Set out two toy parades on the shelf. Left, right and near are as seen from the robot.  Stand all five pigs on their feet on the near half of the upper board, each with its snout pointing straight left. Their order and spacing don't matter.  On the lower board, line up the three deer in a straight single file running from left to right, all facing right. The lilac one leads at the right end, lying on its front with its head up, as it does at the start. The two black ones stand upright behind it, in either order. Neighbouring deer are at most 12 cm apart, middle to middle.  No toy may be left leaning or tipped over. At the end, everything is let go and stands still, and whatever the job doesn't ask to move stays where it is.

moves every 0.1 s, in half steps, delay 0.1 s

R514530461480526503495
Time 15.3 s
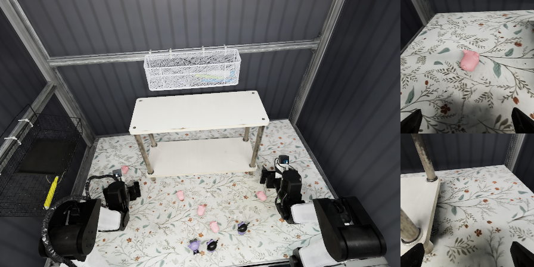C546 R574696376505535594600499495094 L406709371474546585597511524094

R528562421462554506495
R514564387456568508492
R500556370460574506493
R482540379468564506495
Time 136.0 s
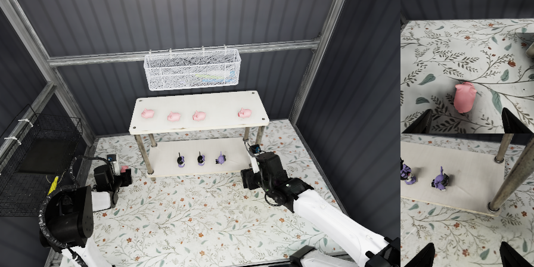C546 R542678362481567572596499527071 L401708389496551586600501504073

L490544550
L494532540500496500500
L497520530
L497506520
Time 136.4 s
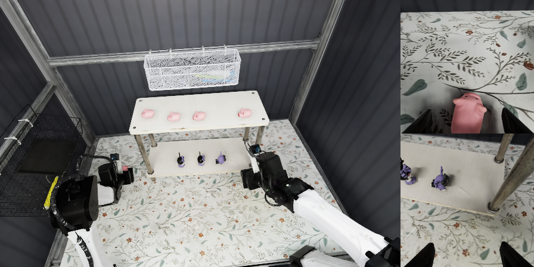C546 R542678362481567572596499527071 L400716396496552585600501504073

L497504512
L500502506500496500495
L500502502500496500495
L500500502500496500492
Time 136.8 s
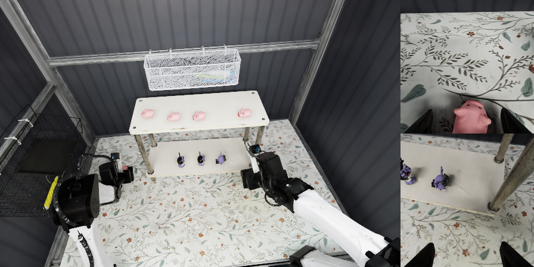C546 R542678362481567572596499527071 L399717398495552586600501505070

L500500502500496500492
L500502502500496500492
L502500502500496498492
L504502500500498498492
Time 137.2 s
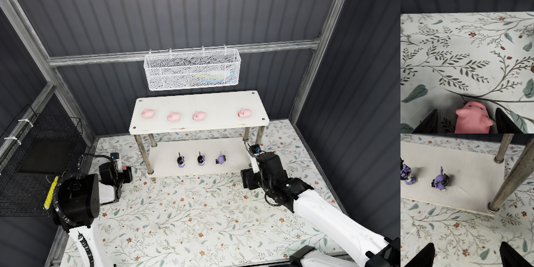C546 R542678362481567572596499527071 L398717398494552585600502506058

L504500500500500498492
L502500500500500500492
L500500500500500500492
L500500500500500500492
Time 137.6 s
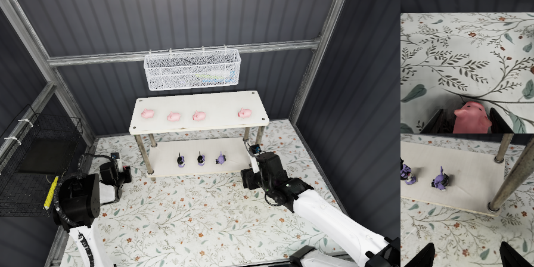C546 R542678362481567572596499527071 L399717398494552585600501506046

L500500500500500500492
L500500500500500500492
L500500500500500500492
L500500500500500500492
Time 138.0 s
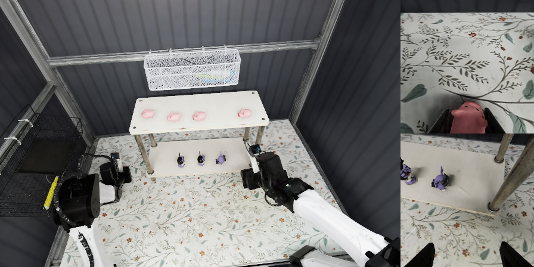C546 R542678362481567572596499527071 L399717398494552585600501507035

L500500500500500500492
L500500500500500500492
L500500500500500500492
L500500500500500500492
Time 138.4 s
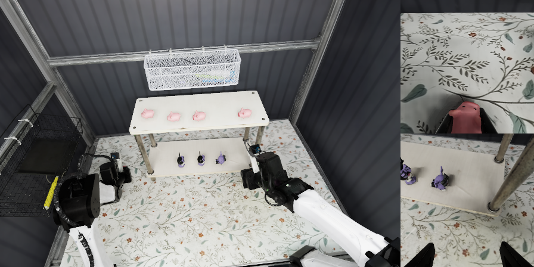C546 R542678362481567572596499527071 L399717398494551586600501507025

L500500500500500500495
L500502500500500500495
L502496494494500500506
L503490488488500497500
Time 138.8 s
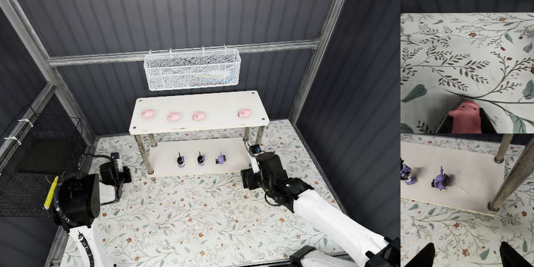C546 R542678362481567572596499527071 L399717398494551586600501507025

L502470490490500498500
L502448490494500500500
L502436496500500500500
L500428502506500500500
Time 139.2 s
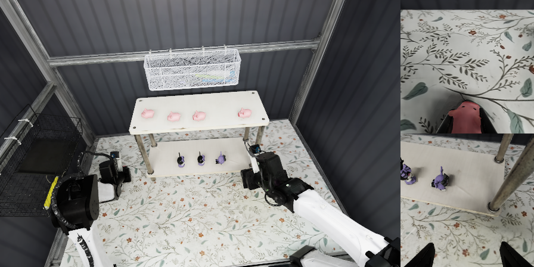C546 R542678362481567572596499527071 L399715397494555584600501507025

L500440504
L500454500
L500464498502502500500
L500466498
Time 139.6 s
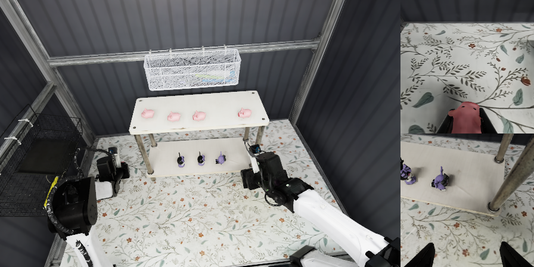C546 R542678362481567572596499527071 L399709398494553585600501507025

L500468498
L500468498
L500466498
L500466498
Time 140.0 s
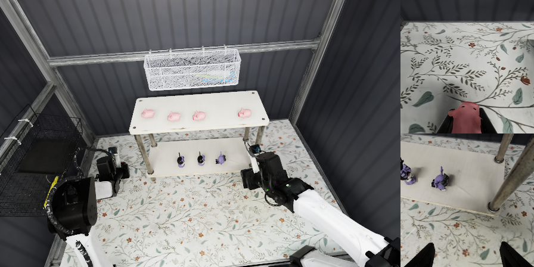C546 R542678362481567572596499527071 L399709398494553584600501507025

L500466500
L500472500
L500486500
hold
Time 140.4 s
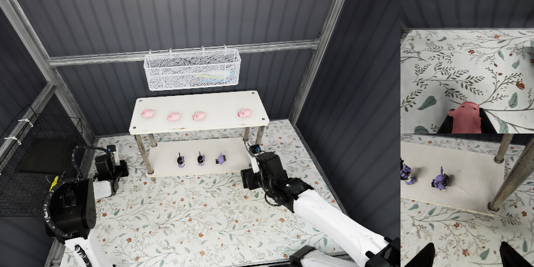C546 R542678362481567572596499527071 L399704398494551586600501506025

L500506498
hold
hold
hold
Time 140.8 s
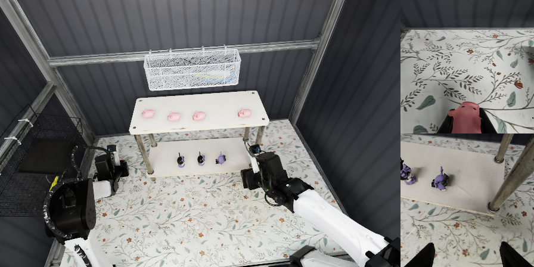C546 R542678362481567572596499527071 L399704398495552585600500506025

L495500488500486502500
L487498473502474500500
L495504446500464500500
L512512422496460498500
L516516427496464498500
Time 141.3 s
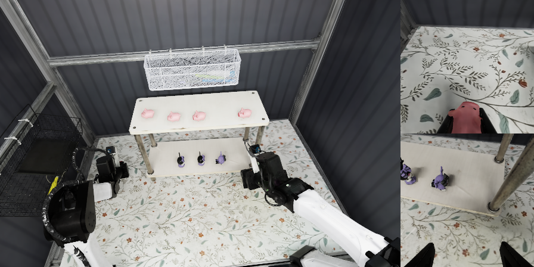C546 R542678362481567572596499527071 L399704394487552584599501514025

L518516425498464500500
L514520421496464500500
L518526409494464500500
L512520426496468500500
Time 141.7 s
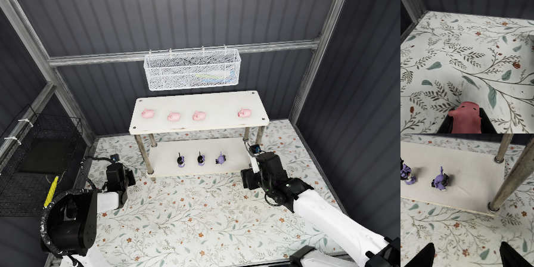C546 R542678362481567572596499527071 L406705383477554581597502526025

L510520424496466502500
L512524416494464502500
L521528401492462502500
L510526416492468502500
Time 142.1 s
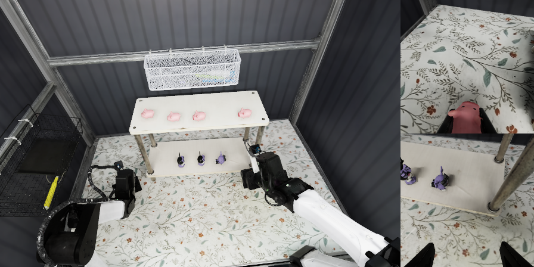C546 R542678362481567572596499527071 L411705374469554578593501536025

L516522425496470504500
L527522429498472504500
L546520424500474504500
L529520435498478504500
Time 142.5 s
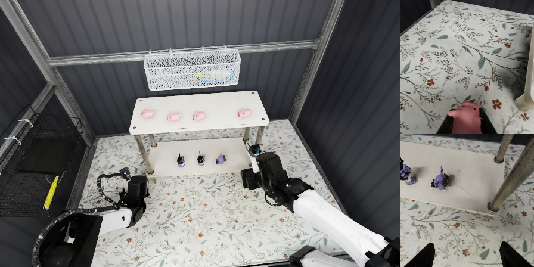C546 R542678362481567572596499527071 L420705366464553577591500542025

L523520441500476504500
L527524443502476504500
L547524442502478504500
L536522454502482504500
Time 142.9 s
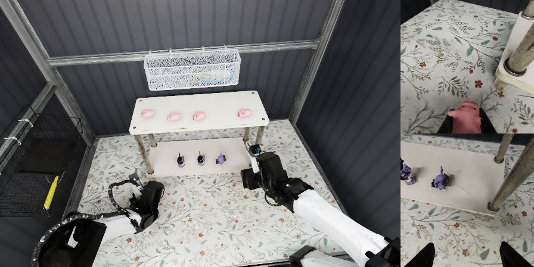C546 R542678362481567572596499527071 L431704360463551577589496545025

L530528465500484508500
L527534471500488510500
L531540471497494512500
L529536473497496512500
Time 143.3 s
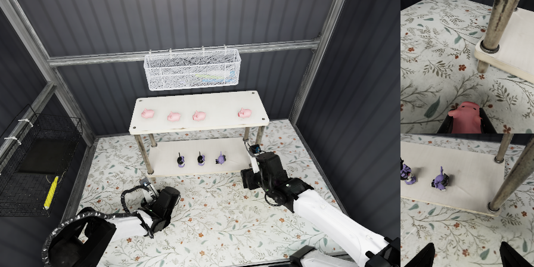C546 R542678362481567572596499527071 L441706357464551578589493546025

L513528479499494512500
L493530482497492514500
L475534481495490518500
L467536480493490518500
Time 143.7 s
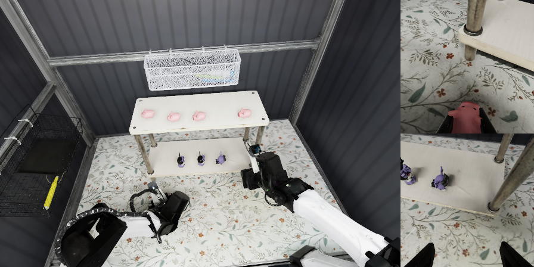C546 R542678362481567572596499527071 L447709356466551579590492544025

L467536480493490518500
L465536480495492518500
L465536478495492518500
L463536478493492518500
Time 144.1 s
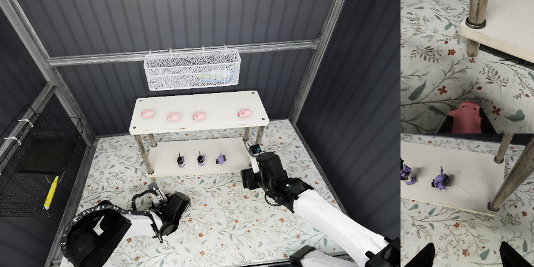C546 R542678362481567572596499527071 L447712355465551578589494544025

L461536476493492520500
L461534476493492520500
L463530474493492520500
L463526476493492518500
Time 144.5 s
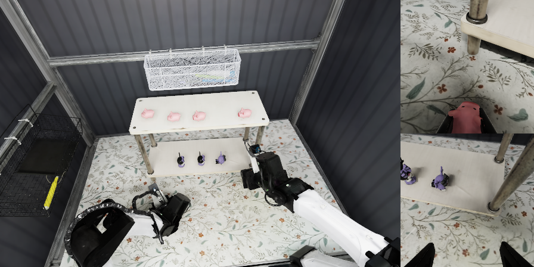C546 R542678362481567572596499527071 L447713355464551578589495544025

L463524476493492518500
L465524476493492518500
L465524476493492518500
L469522478493494516500
L477514485495496512500
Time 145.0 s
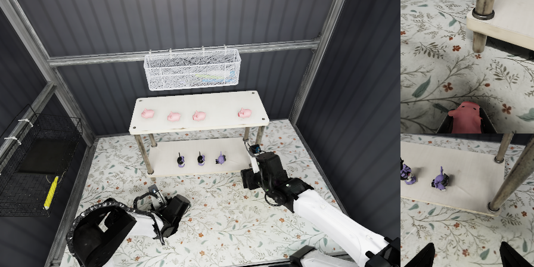C546 R542678362481567572596499527071 L445715354461551577589499546025

L486506491498496508500
L494502498
hold
hold
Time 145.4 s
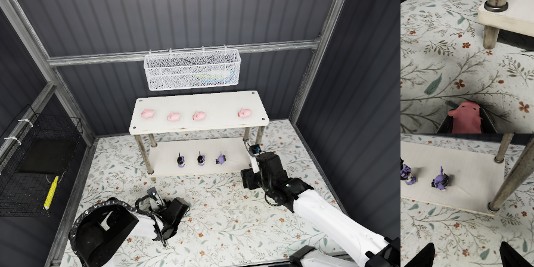C546 R542678362481567572596499527071 L442716352457550575588504547025

L504498502
L504498504
L504498504
L504498504
L504498504
L504498502
L504498502
L504500502
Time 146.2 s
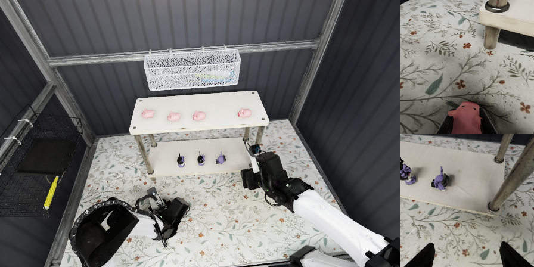C546 R542678362481567572596499527071 L442716352457550575588504548025

hold
L502500500500502498540
L502502500500502498540
L502502500500502498530
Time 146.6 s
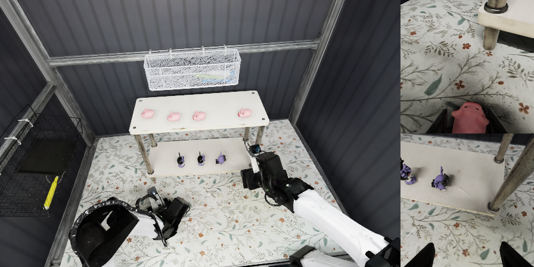C546 R542678362481567572596499527071 L442716352457550575588504548052

L502502500500502498508
hold
hold
L498502498
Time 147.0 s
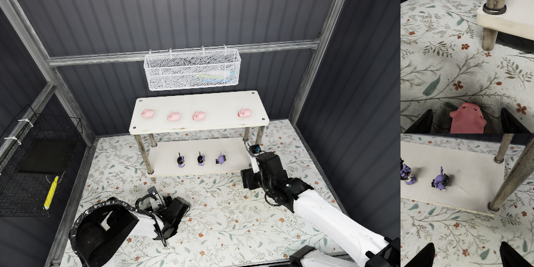C546 R542678362481567572596499527071 L442716353458550576588503548071

L498502496
L489502479496496504500
L480502463492490508500
L485492447492488508500
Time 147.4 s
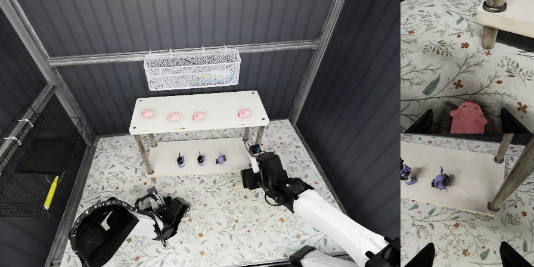C546 R542678362481567572596499527071 L442717352457551575588504548071

L491478439496488508500
L519460445498498506500
L540450456502506504500
L571438473502526500500
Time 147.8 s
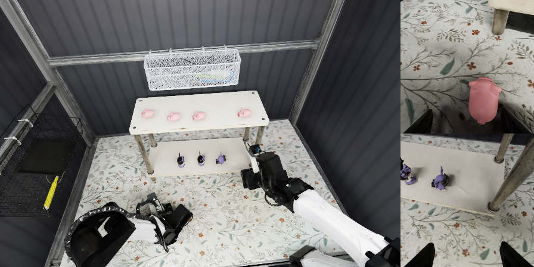C546 R542678362481567572596499527071 L443716343456554572587508548071

L591434486502544496500
L568444493498556498500
L544460498492566500500
L518482495488574503513
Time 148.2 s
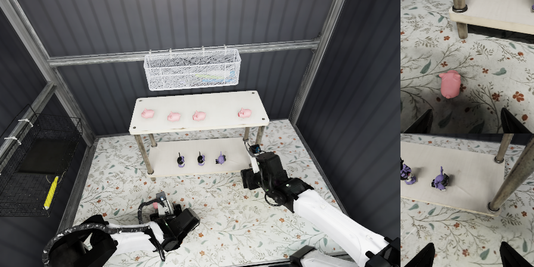C546 R542678362481567572596499527071 L455707341474555580596504528071

L516488501488580503513
L522486505492586500507
L528484507496592498500
L528482503502592496500
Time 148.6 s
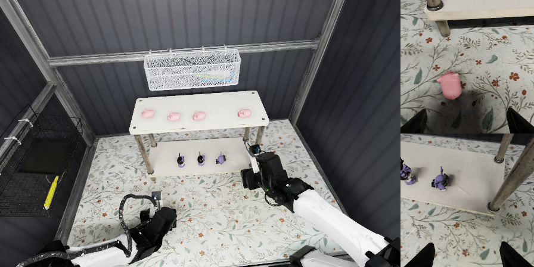C546 R542678362481567572596499527071 L451707340500562579600505496083

L530480501504594494500
L530472501510594492500
L528464503514594491500
L524462501518594491500
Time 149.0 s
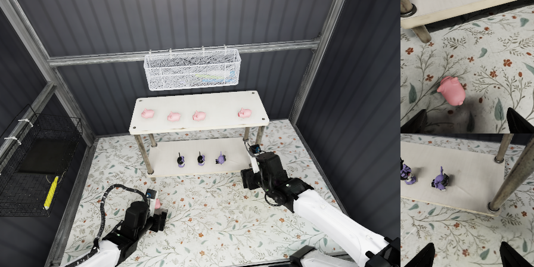C546 R542678362481567572596499527071 L447708341526564572593503463083

L518462497520592491500
L510468496520588491500
L504466500518584491500
L495466514519570489500
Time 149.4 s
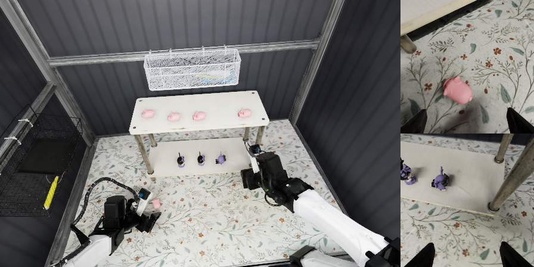C546 R542678362481567572596499527071 L442708342550563560577501436083

L487466521517558487500
L493474516515544487500
L500482506511534486500
L512484497507526486500
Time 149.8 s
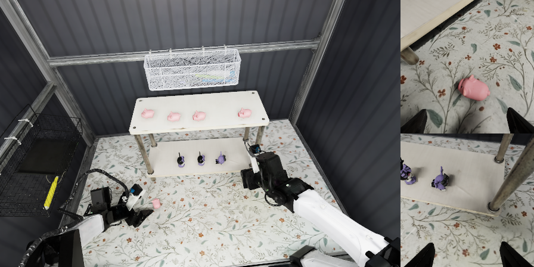C546 R542678362481567572596499527071 L436708346563560550562501421083

L512486497505520488500
L512480503505514488500
L512476505506510490500
L512476505506508490500
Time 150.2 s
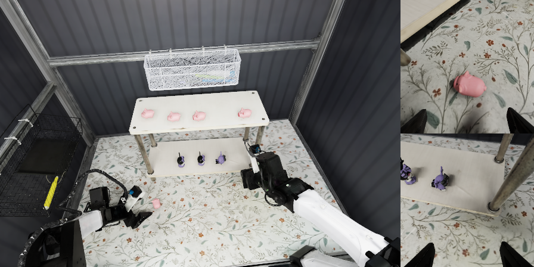C546 R542678362481567572596499527071 L436709345567559545556500417083

L512476507506508490500
L512476507505506488500
L512476507505506488500
L510478506504504490500
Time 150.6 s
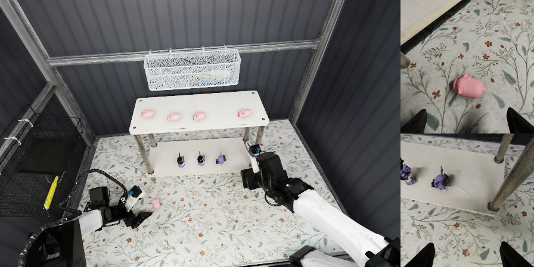C546 R542678362481567572596499527071 L437708345568558545555500417083

L508486502502504494500
L504494500
hold
hold
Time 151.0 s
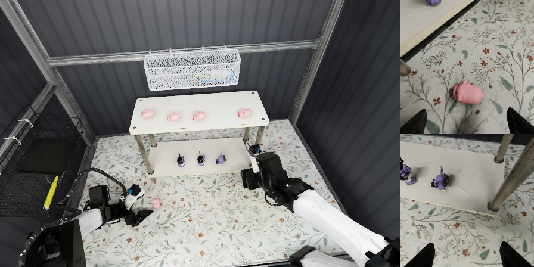C546 R542678362481567572596499527071 L438706346571555545554500416083

hold
hold
L503506524506496502500
L508512546514494503500
L520524551512494503500
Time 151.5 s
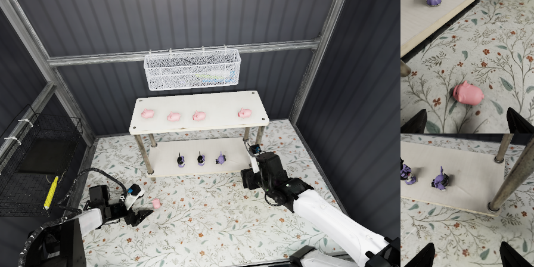C546 R542678362481567572596499527071 L438706347571554545554500416083

L530536542508496502500
L531542526502496504500
L527546513498496504500
L520542507496496504500
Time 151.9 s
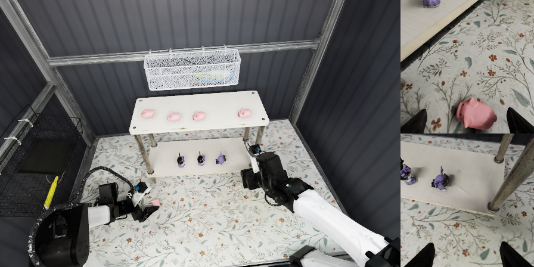C546 R542678362481567572596499527071 L443711352573552545552501415083

L514536503496496506500
L508526500498494506500
L504520498498494506500
L500518498498494506495
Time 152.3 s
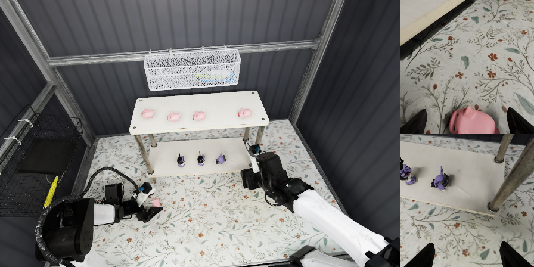C546 R542678362481567572596499527071 L446715353573553543551499414083

L498518496498494506495
L498516496498496506492
L498514494498496506492
L500514494498496506492
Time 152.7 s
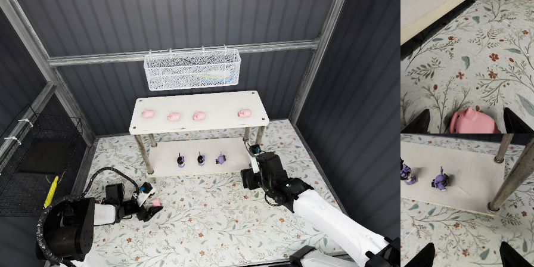C546 R542678362481567572596499527071 L446715353573553543552499414075

L500514494498496506492
L498512496498496504492
L498508498500496502492
L498504502500498502492
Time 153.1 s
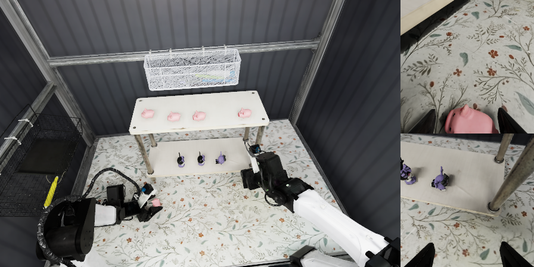C546 R542678362481567572596499527071 L446717352571555544552499415063

L498502500500498500492
L500500500500500500492
L500500500500500500492
L500500500500500500492
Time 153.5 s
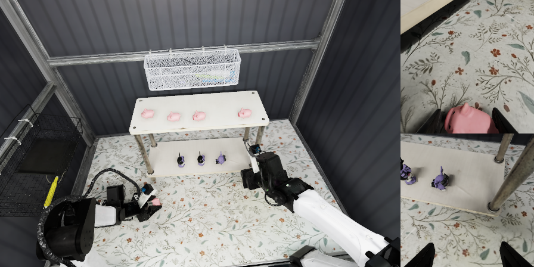C546 R542678362481567572596499527071 L446717352571555544553500416051

L500500500500500500492
L502500500500502500492
L502500498500502500492
L500500498500502500492
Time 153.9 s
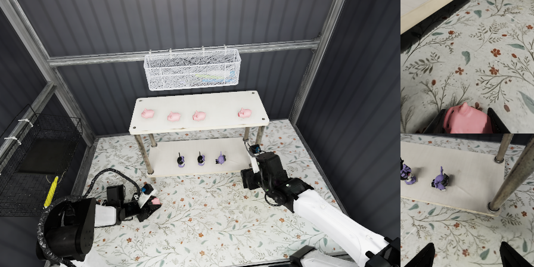C546 R542678362481567572596499527071 L446717352571555545554500416041

L500500498500500500492
L500500498500500500495
L500500498500500500495
L503492488492500498506
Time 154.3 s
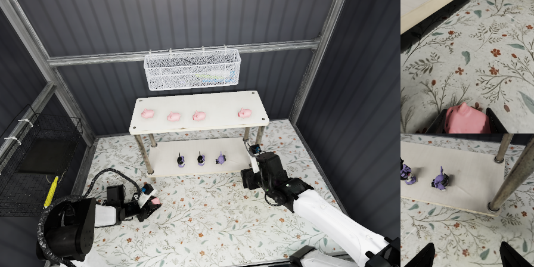C546 R542678362481567572596499527071 L446717352571555544554500416040

L503484478484500497500
L503464484488500497500
L500444496496500500500
L500434510504500500500
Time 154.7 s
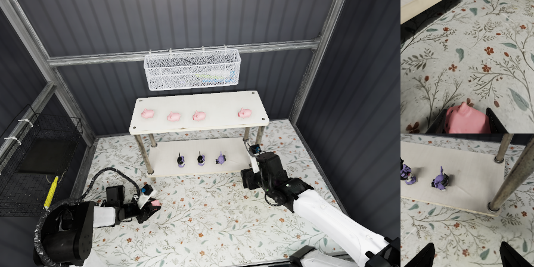C546 R542678362481567572596499527071 L446716349571557541554495416040

L499434518508500500500
L499450514508500500500
L499462512
L500468510
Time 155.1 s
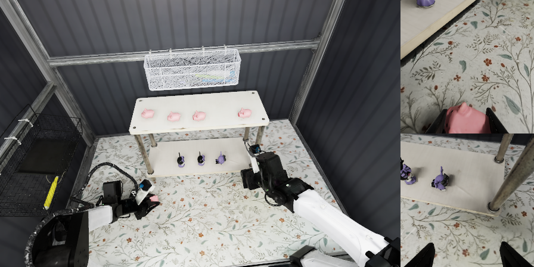C546 R542678362481567572596499527071 L446709351571556543554497416040

L499468514506500500500
L499470514508500500500
L499472514508500500500
L499474514508500500500
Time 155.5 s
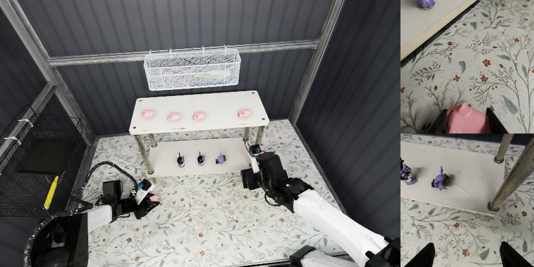C546 R542678362481567572596499527071 L446708351571557542554496416040

L499474514508500500500
L499474514508500500500
L499476512508500500500
L500486508
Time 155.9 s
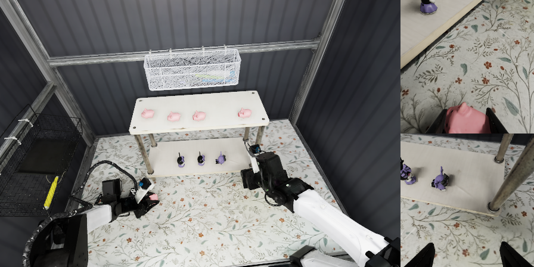C546 R542678362481567572596499527071 L446706352571556544554498416040

L500496502
hold
hold
L494496502490488502500
L488492503480474501500
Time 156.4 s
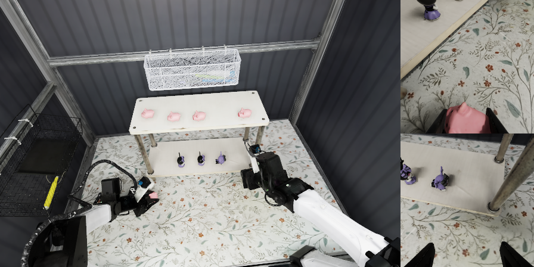C546 R542678362481567572596499527071 L446705352571555544554499416040

L484468509478460503500
L481448513478448505500
L481422517484442507500
L479408521486438509500
